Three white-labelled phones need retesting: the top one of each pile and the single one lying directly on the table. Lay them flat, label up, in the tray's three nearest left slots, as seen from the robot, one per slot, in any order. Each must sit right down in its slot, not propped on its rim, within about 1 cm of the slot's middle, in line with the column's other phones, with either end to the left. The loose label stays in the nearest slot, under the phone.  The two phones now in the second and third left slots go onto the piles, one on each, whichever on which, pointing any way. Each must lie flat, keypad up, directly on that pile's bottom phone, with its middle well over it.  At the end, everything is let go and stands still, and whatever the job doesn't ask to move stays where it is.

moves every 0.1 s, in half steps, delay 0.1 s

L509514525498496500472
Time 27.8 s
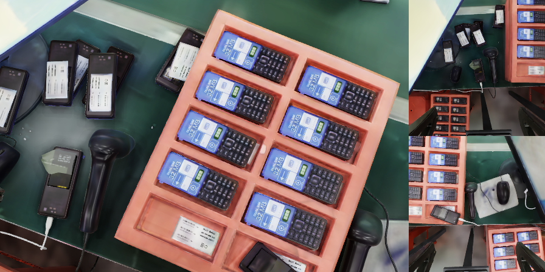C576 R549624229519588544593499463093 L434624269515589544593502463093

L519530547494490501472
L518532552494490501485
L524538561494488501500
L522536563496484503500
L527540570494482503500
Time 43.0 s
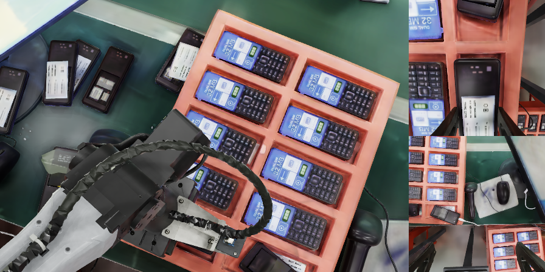C576 R549624230519588544593499463093 L487678262524597491460501408046

L497516496
L498512498
L498506500
hold
hold
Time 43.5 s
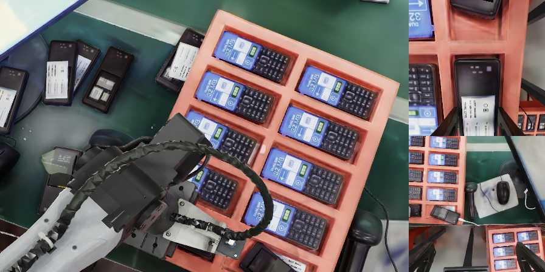C576 R549624230519588544593499463093 L487680261523597489460499408046

hold
L500500500500500500514
L500500500500500500506
hold
hold
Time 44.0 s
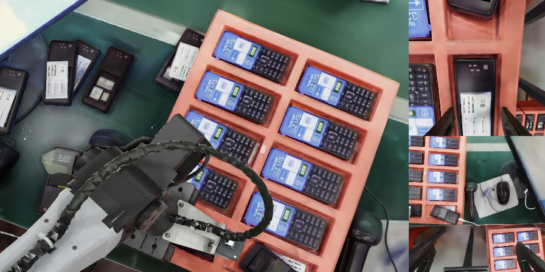C576 R549624230519588544593499463093 L487680260523597489460499408052

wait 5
L506478509
L514456518502502500500
L530456541
L538464552
L533484545500504502500
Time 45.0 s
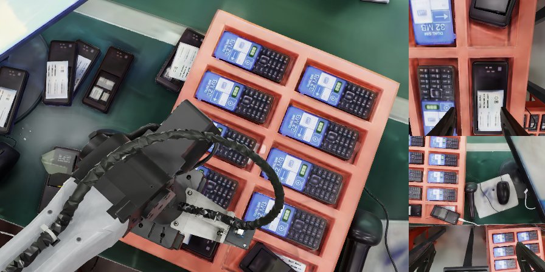C576 R549624230519588544593499463093 L491676265525597492460502408052

L520500533497504505507
L513500524497504505507
L510496522498504502505
L510494519
L507494513
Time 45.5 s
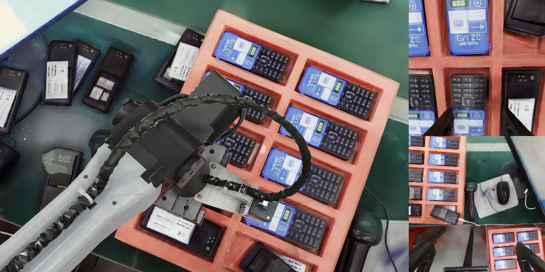C576 R549624230519588544593499463093 L497677273523597491459502409058

L502498510498504500491
L499504506498504500491
L499508504498504500494
L501510504
L501506506
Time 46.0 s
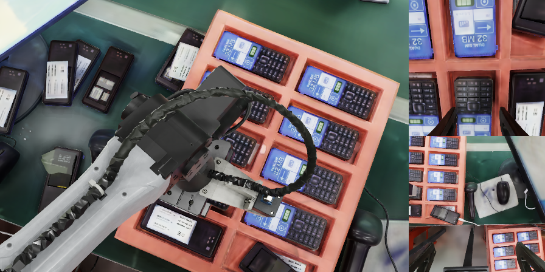C576 R549624230519588544593499463093 L498679274522597490458501409050

L501502506
L501500504
L501498504
L501496504
L500496502
L500496502
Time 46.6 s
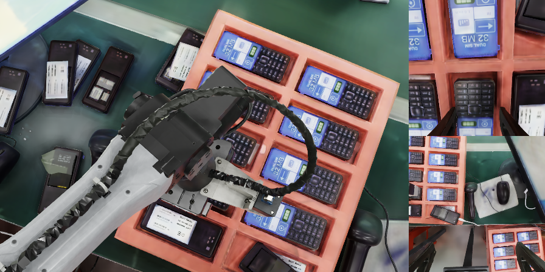C576 R549624230519588544593499463093 L498680274522597490458501409050

L500496502
L500496502
L500496502
hold
hold
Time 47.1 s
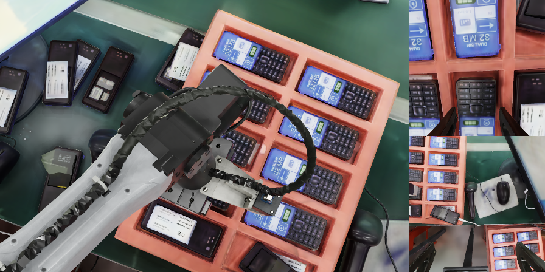C576 R549624230519588544593499463093 L498679275523597491457501410050

hold
L499500496
hold
hold
hold
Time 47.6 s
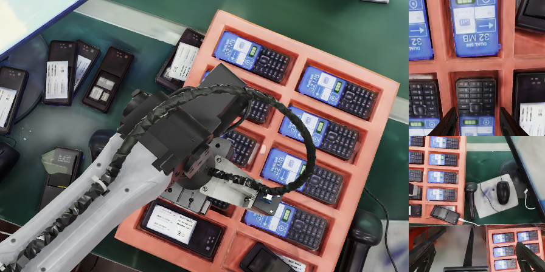C576 R549624230519588544593499463093 L498679275523597490457501410050

hold
L500504500
L500506502500500502500
L498510502
L498512502499500504500
L498510502
L498508502
L495508505
L493508505500498502500
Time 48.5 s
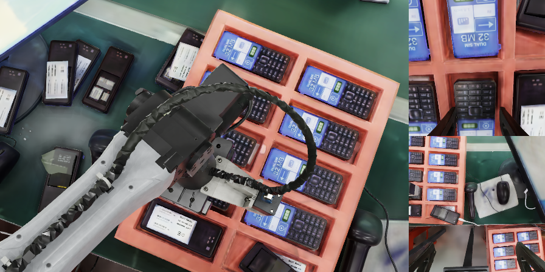C576 R549624230519588544593499463093 L498680274522597489457499410050

L491510508
L489512508
L489512506501498504500
L491512504
L494512501
L494510501
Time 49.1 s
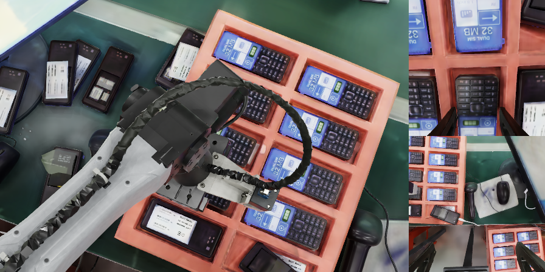C576 R549624230519588544593499463093 L497681275522597489458499409050

L494512501
L494510501
L494510501
L494510501
L494510501
L496508501
L496504501
L496504501
L496504501
L498504500
L498504500500498502486
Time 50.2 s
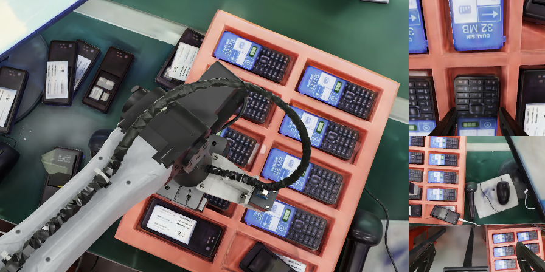C576 R549624230519588544593499463093 L496682276521597489458499409050

L498502500500498502486
L500500498498498500490
L500500498500498500490
L500500498500500500490
L500500500
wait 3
L500494500
L500490500502500498490
L502476502505500495490
L502464502507500493490
L503448504510500490490
L505434503512500488490
